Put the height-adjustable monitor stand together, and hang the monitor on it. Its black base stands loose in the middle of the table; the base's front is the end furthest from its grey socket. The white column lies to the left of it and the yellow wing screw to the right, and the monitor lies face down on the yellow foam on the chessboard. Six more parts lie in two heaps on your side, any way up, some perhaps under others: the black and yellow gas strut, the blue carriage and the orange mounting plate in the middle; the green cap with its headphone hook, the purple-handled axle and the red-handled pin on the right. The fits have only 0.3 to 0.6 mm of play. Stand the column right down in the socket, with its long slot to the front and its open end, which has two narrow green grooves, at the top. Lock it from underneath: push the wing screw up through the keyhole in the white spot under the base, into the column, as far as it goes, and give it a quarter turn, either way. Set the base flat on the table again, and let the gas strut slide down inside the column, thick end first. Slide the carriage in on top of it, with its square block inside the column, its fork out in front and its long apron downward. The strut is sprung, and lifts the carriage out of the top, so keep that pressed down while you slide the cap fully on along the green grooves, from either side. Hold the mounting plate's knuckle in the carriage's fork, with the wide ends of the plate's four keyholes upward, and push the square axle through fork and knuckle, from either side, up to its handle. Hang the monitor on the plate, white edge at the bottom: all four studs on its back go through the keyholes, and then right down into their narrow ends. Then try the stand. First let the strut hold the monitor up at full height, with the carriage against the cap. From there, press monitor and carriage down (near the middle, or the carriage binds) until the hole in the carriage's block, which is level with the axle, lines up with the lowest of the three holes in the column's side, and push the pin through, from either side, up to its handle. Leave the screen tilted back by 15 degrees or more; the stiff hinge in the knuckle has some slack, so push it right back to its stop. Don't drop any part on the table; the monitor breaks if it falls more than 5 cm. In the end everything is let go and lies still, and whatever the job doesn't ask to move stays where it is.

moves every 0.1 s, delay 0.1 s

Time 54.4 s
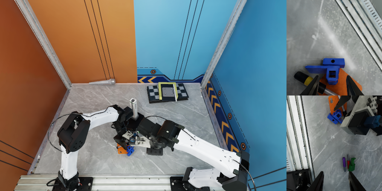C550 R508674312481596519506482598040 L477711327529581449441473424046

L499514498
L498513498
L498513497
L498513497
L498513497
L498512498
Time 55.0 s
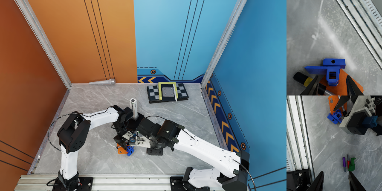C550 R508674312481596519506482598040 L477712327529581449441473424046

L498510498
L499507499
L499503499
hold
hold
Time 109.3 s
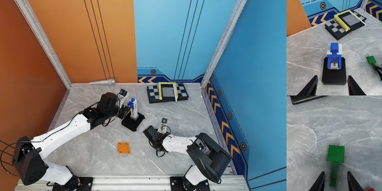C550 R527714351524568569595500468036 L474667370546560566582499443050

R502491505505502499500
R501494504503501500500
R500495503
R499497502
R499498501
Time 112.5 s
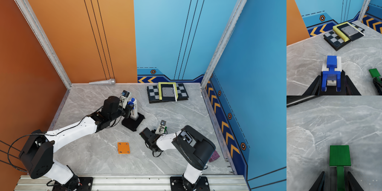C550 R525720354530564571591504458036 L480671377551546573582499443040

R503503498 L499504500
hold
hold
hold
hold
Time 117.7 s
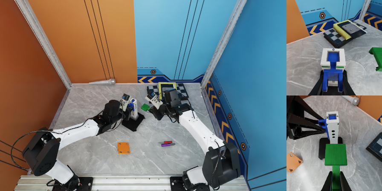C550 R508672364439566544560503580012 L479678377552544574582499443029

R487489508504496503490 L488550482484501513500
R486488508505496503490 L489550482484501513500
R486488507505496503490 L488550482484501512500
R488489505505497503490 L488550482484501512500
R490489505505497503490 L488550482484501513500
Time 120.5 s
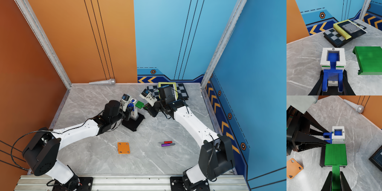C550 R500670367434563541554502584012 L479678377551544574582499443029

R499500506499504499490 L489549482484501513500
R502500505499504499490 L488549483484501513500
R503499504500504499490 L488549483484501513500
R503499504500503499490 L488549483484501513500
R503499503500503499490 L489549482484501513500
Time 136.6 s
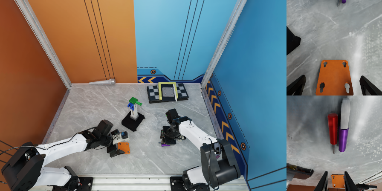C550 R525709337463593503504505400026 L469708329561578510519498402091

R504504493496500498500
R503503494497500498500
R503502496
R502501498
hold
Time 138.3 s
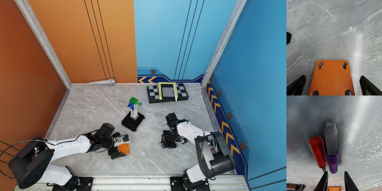C550 R528718333467594496507498400026 L469715328561579508518497402091

R499505505503499501500 L503506505
R498505505503499501500 L503506506502499500500
R498505505 L503507505
R499505504 L502507505
R499503504 L502504504
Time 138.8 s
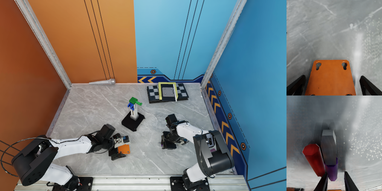C550 R528721333467594496507498400026 L469718328561579508517497402091

R499501505 L502502505
R499501505 L503501505
R499501505 L502501505
R499501505 L502501504
R499501503 L501501504
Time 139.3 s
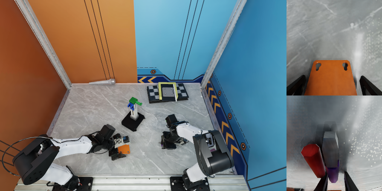C550 R528722333466594497507499400026 L469719328561579508517497402091

R499501503 L501501503
R499501502
R500501501
hold
hold
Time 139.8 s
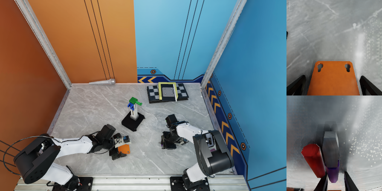C550 R528722333466594497508499400026 L470720329561579510518499402091

R500501501500500500479 L500500499499500500465
R500501501500500500479 L500500499499500500465
R500501502500500499490 L500500499499500500482
R501501501500500499492 L500499499499500500488
R501501501500500499492 L500499499499500500488
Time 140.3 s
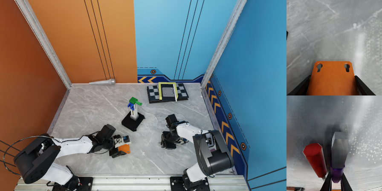C550 R527722334466594497508500400014 L470720329561579510518498402070

R501501500500500499492 L500499499499500500488
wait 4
R502489494497499498490 L498489495498502501490
R504477489495497498490 L496479490497504503490
R501469495497489498490 L497477491499512501490
R498462502499482500490 L502478495502520498490
R495465508501476501490 L501488495502526497490
R495471507500474501490 L499495495502528498490
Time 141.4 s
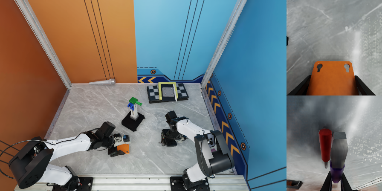C550 R527715335467594494518500402014 L469714328560580503509497400070

R495480504497473500490 L498499492501531498490
R495483503497472500490 L498499490501532498490
R495485504497472500490 L498498490501532497490
R495487504498472500490 L497498490500531497490
R494490504498472500490 L497497491500531497490
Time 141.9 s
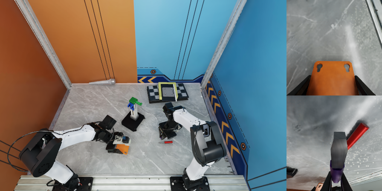C550 R525710342470594485547501412014 L469713328557580484476497403070

R494492504498472500490 L497497491499530497490
R494495504498472500490 L499499495500527496490
R494497505498471500490 L500501497500523496490
R494501506498472500490 L500510499500515496490
R494503507498472500490 L501517500499507497490
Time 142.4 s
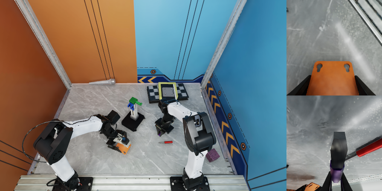C550 R522711346476594477571501429014 L470714329551580469449500414070

R494507506499476500490 L500517497498503497490
R494508505499480500490 L500514496498502497490
R494505502499485500490 L499510495497501498490
R495504501499491500490 L499506495497501498490
R496502500499495500490 L499504495497501498490
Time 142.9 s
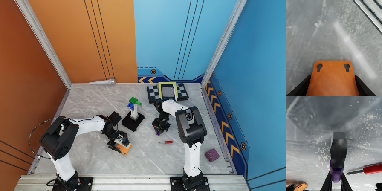C550 R520717350483594471587501451014 L470719329550580467445500417070

R496502500 L498503495497501498490
R496503500 L498503495497501498490
R496502499499500500490 L498503495497501498490
R496503497 L498502495497501498490
R497503495 L499501496
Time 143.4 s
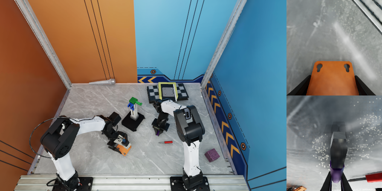C550 R520721351484594471589501454014 L470720328550579465444499417070

R498503493 L500500498
R498501493497500499490
R497500494497500499490
R497500494497500499490
R498500494
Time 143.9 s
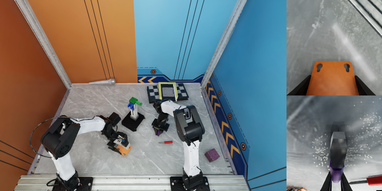C550 R520722351483594471589501454014 L470720328551578464444499417070

R498500494497500499490
R497500494497500499490
R497500494497500499490
R498500494497500499490
R498500492496500499516 L498500497499500501516
R499499489495500499516 L496500495498501502516
R502488491495500498513 L490490497498501503512
R506477493494500497500 L484480500498501503500
R508471499497500495500 L483475508502499506500
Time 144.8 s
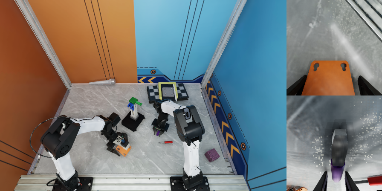C550 R520721351483594470589501454028 L468719327550578462444495418085

R507466508502500494500 L485472514507499508500
R509473508508501490500 L490476513513499514500
R510479506514501487500 L492483510516499519500
R511480504518502484505 L491489508517498523500
R509482504520501483505 L491492507518498525500
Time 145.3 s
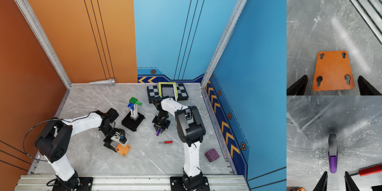C550 R523716354493597477589496454029 L465712330541585468445495417085

R508483506521502483500 L490491509519497526500
R510485507521502483500 L490489511519496525500
R511484506521503483500 L491487512520496525500
R511483507521503483500 L491486512520496524500
R509483505521502485505 L491485512521496524500
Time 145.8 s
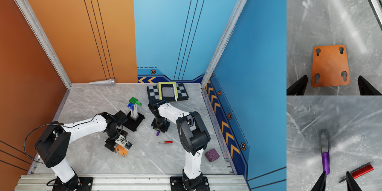C550 R526715353513599498588487454032 L464711329514597483444493417085

R508484503520501486505 L490485511521496524500
R504485501514501491500 L490486512521496524505
R501486501508501496500 L489488512521496525505
R500487502505502499500 L490490511520497524500
R500488501504502499500 L492489510519497523500
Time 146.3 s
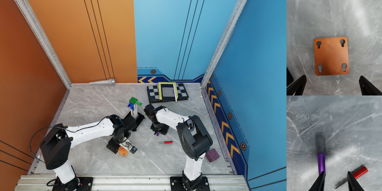C550 R527714352525596512587483454037 L464708329491600500445495417089

R500488501504502499500 L494487509519498522500
R500488501504501499500 L495487509519499522500
R499488501504501500500 L495487509519499522500
R499488500503501500500 L495487509519499522500
R499489500503501500500 L494487509516499516500
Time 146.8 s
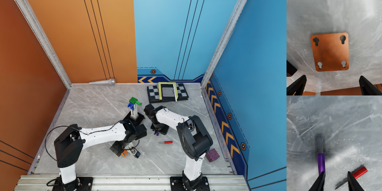C550 R527713353526596513586483453037 L465707329465592516445494417089

R500492500 L493488509513499510500
R501495499 L493487509510499506500
R501497500 L495488509509500504500
L497490509508500503500
R499498501 L498490508507501502500
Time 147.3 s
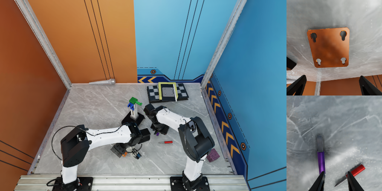C550 R527711352526595514586484452037 L464707329456587521446494416089

R499498502 L499492507506501502500
R499499502 L500494505505501501500
L501495503503501500500
L500497501
hold
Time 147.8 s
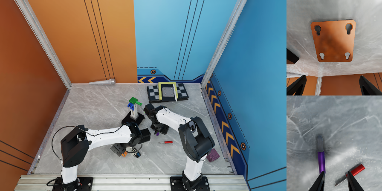C550 R527711352526595514586483452037 L464705331454585527446498416089

hold
hold
L501507499500495498500
L501515499501490497500
L501515499501491497500
L501521499499493498500
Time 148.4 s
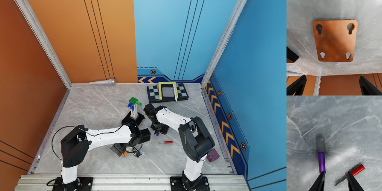C550 R527711352526595515586484452037 L464705331454585527449500414089

L500525498498496500500
L499526497497497501500
L498526497497498501500
L499523497497498500500
L498523497497498500500
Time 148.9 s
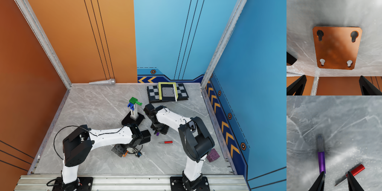C550 R527711352526595515586484452037 L464709331454584527451501413089

L498522497497498501500
L498522497497498501500
L498522497497498501500
L498520497497498501500
L498517497497498501500
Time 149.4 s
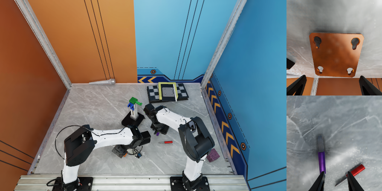C550 R527711352526595515586484452037 L464712331453584527451501413089

L498515497497498501500
L497514497497498500500
L497514497497498500500
L497513497497498501500
L498511498497499501500
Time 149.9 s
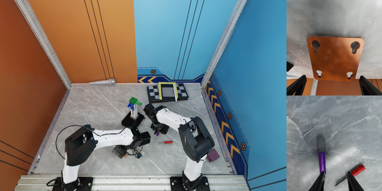C550 R527711353526595515586484452037 L464713331453584527451501413089

L499507499
L499503499
L500500500
hold
hold
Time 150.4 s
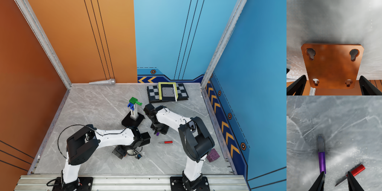C550 R527711353526595515586484452037 L463716330452585524453498412089

L500499500500500500467
L500499500500500500467
L500499500500500500483
L500500500500500500488
L500500500500500500488
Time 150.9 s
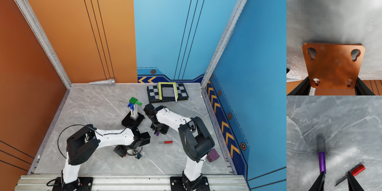C550 R527711353526595515586484452037 L463716331452585524453498412070

L500500500500500500488
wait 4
L498488499499500501490
L495477498
R499500503502501500500 L484473495499498501490
R499499506504501500500 L475471494501496499490
R498499506510501498500 L464473491501494498490
R496498504515500497500 L456478488501493499490
R496499501516500496500 L461484489501494500490
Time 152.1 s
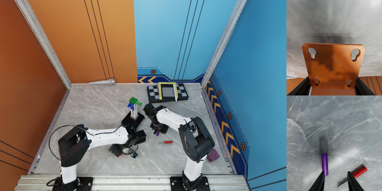C550 R526710354526595517586486451037 L457711329452585522455497411070

R497500500517500495500 L462486489501494500490
R498501504519501494500 L462487489501494500490
R499501504519502494500 L463487489501495500490
R499501503518501495500 L466487490501495499490
R499500503516502496500 L470489491501496499490
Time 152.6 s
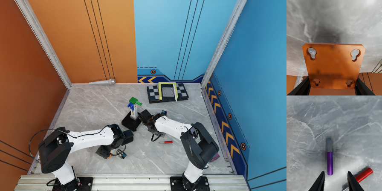C550 R523710353529588538587493451037 L440707325449585517464497407070

R500500502514501496500 L473490492501496500490
R500500502512501496500 L477491493
R502501501511501496500 L481492494500498501490
R503501500508502497500 L485493496
R502502498510501496500 L491493498
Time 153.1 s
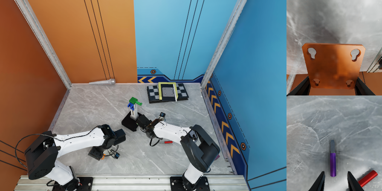C550 R522709353531581550587497451037 L431705322449585514469498405070

R500502496513500495500 L494494498
R500503494514499494500 L496494498501501500490
R499503496515499494500 L496494498
R500501498516500495500 L496494498
R500501498516500495500 L497495499
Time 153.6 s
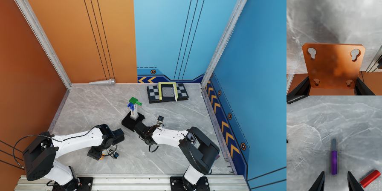C550 R520711350532573560589499454037 L430704322449585514470498405070

R502501499512501496500 L497497499
R503500501509501497500 L498499500
R505501502506502497500
R506503500504501497500
R506504498502501496500
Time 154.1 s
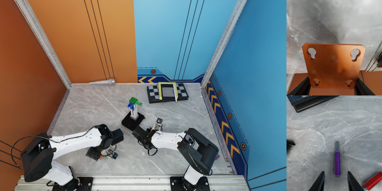C550 R519710351532566568589503455037 L429704322449585514470498405070

R506505497501501496500
R505504498501501497500
R504504498
R503505498
R501503499
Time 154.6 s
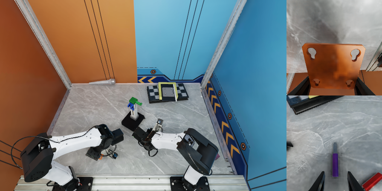C550 R520710350535564569589502454037 L429703322449585515469498405070

hold
hold
hold
R498507505500500501500
R497513510501500502500
R498518510
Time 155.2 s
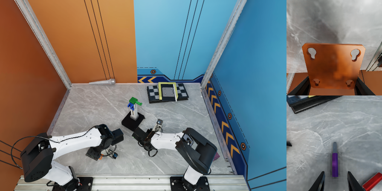C550 R520711350535563569589501454037 L429703322449585515469498405070

R500518508
R501512507
R500510506500500501500
R500508505
R501509503
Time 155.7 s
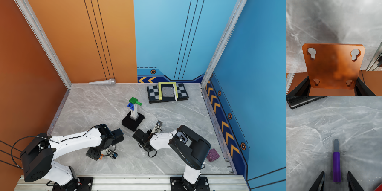C550 R520718352535563570589502454037 L429703322449585515469498405070

R502509502
R502509502499500499500
R502510503
R502507503
R502503503
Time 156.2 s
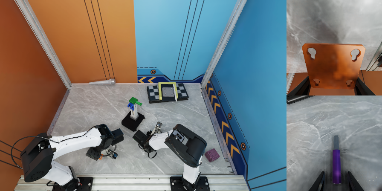C550 R520722352535563569589501454037 L429703322449585515469498405070

R502500503
R502500503
R502500502
R502500502
R502500502
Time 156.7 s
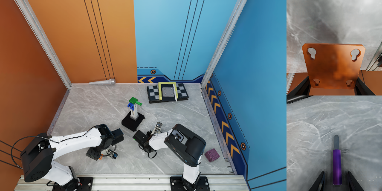C550 R520722352535563569589502454037 L429703322449585515469498405070

hold
hold
hold
hold
R499500500499500501468
